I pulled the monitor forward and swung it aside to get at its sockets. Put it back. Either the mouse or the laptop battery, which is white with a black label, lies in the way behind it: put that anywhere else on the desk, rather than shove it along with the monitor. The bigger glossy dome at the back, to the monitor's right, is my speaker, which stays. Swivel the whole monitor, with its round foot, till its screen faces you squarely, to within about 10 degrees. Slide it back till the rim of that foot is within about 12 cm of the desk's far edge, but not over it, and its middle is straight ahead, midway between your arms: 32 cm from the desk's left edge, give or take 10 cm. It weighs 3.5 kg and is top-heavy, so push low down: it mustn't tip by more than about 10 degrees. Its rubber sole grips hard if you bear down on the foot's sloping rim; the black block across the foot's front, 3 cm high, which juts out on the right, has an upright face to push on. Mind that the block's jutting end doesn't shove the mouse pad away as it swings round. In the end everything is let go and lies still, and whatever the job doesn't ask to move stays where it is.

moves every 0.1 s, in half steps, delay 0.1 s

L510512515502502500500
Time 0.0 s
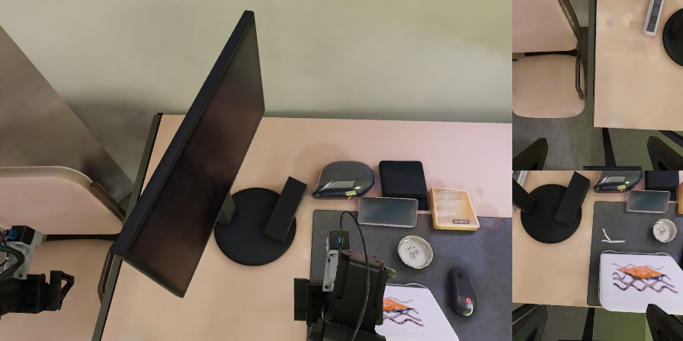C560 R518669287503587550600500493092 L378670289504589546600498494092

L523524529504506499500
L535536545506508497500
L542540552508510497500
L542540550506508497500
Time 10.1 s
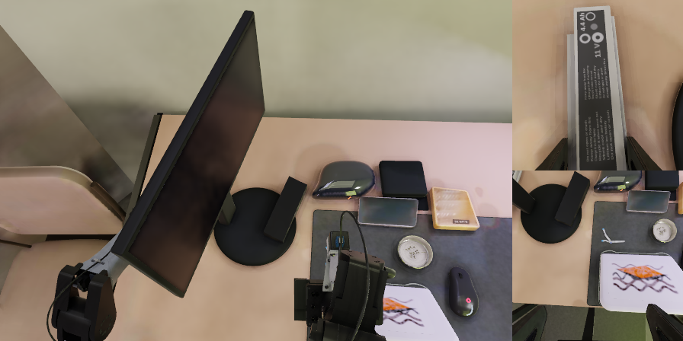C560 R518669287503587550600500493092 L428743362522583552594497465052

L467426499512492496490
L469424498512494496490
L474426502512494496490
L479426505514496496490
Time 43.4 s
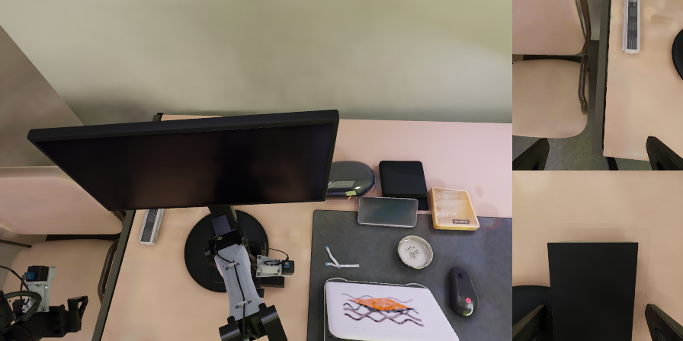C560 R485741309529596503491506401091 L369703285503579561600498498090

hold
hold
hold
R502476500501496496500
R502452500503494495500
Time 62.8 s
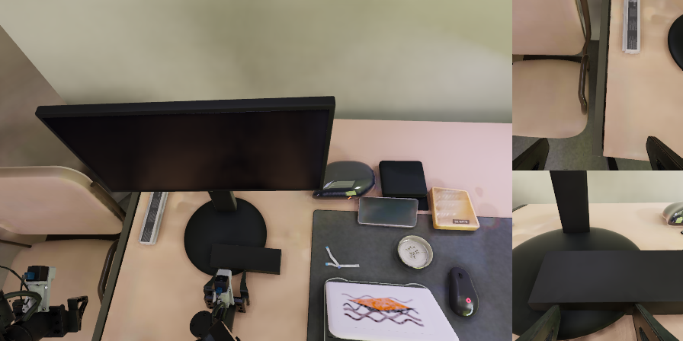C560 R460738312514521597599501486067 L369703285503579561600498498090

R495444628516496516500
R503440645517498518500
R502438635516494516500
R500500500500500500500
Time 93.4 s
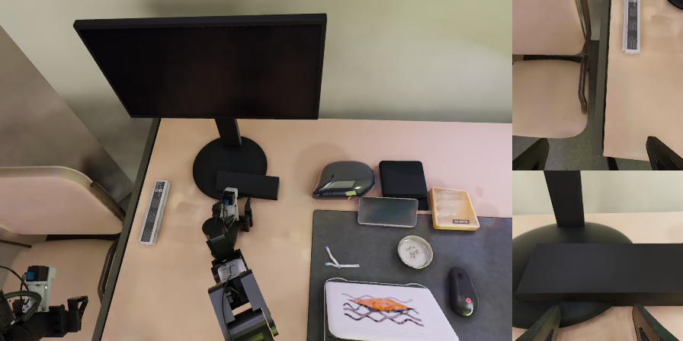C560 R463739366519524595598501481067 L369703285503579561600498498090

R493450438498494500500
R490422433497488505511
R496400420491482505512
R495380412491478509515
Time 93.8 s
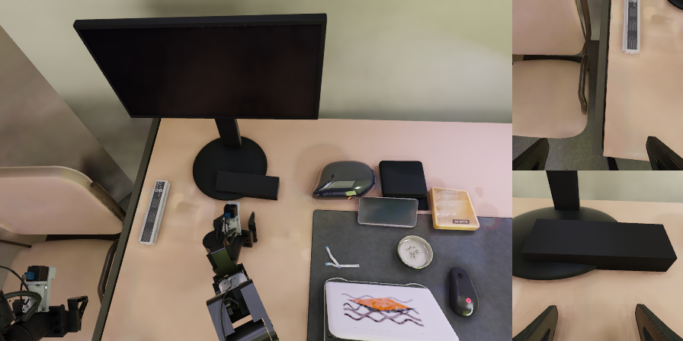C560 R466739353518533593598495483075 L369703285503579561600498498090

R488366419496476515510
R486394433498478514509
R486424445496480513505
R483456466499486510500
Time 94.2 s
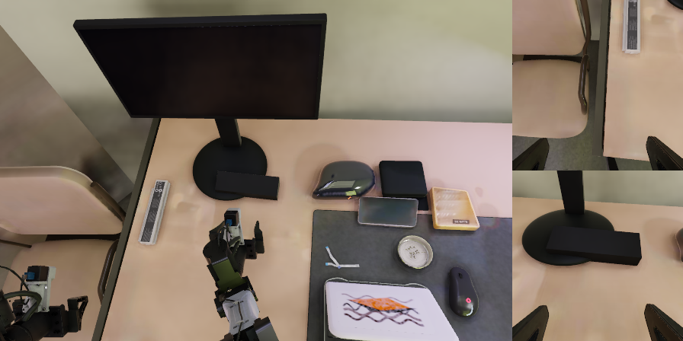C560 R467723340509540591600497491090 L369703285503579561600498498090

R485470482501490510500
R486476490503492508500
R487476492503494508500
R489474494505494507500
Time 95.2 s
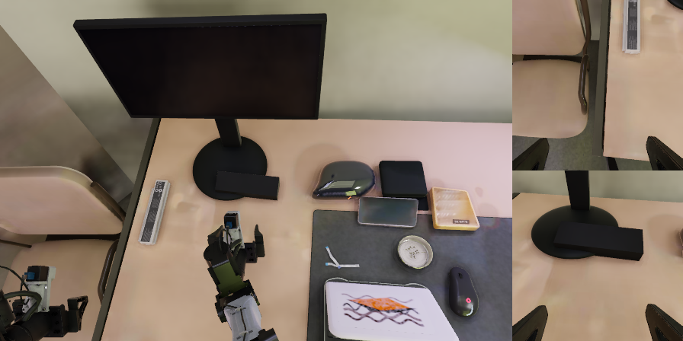C560 R467722338506543590600498495091 L369703285503579561600498498090

R489470496507496507500
R489470496507496507500
R489470496507496507500
R489470496507496507500
R489472496505496505500
R491478497505496503500
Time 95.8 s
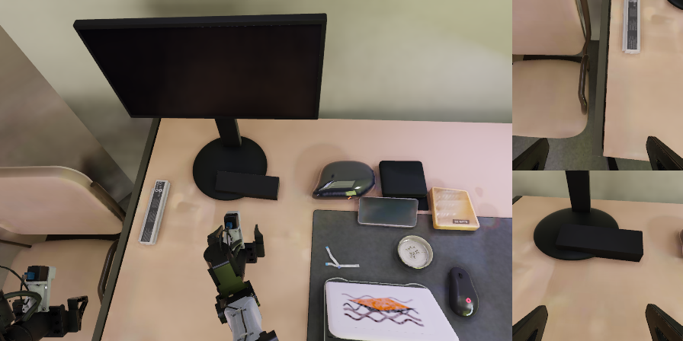C560 R467720337505541591600499495091 L369703285503579561600498498090

R494490499
R496500499
R496500499
R498502498
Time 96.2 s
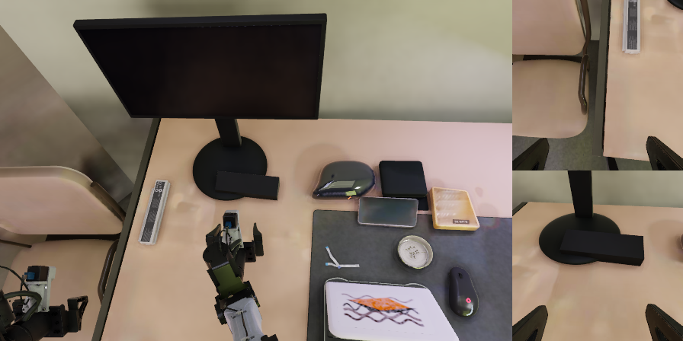C560 R466718337503540592600501496091 L369703285503579561600498498090

hold
hold
hold
hold
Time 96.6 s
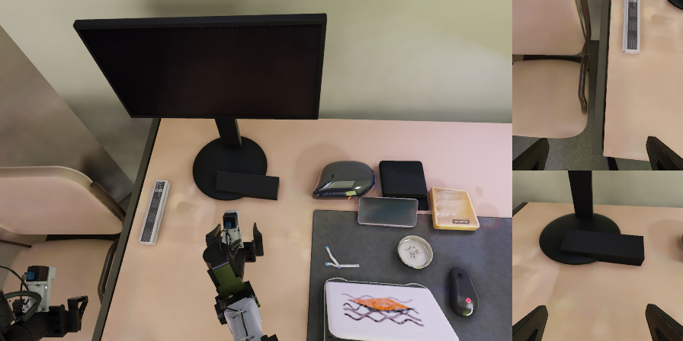C560 R466718337503540592600501496091 L369703285503579561600498498090

hold
hold
hold
hold
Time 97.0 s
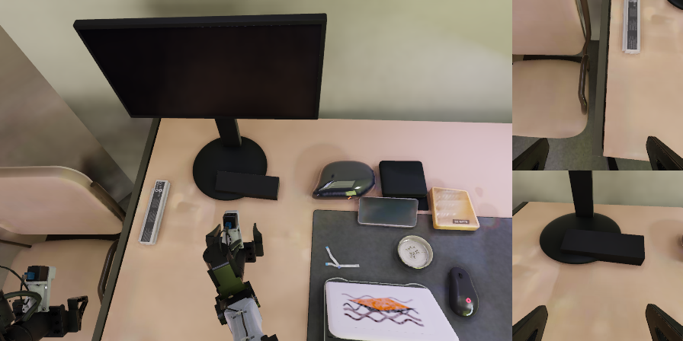C560 R466719337503540592600501496091 L369703285503579561600498498090

hold
hold
hold
hold
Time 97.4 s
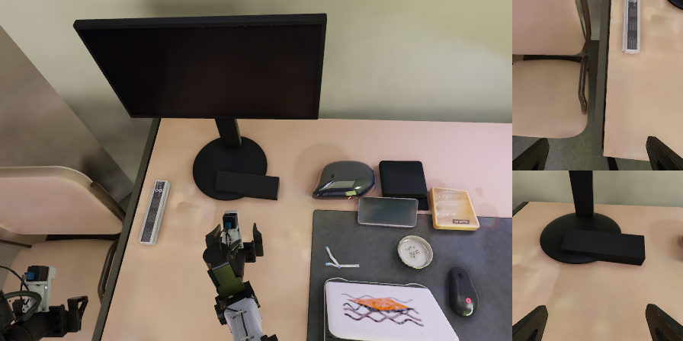C560 R466719337503540592600501496091 L369703285503579561600498498090

done
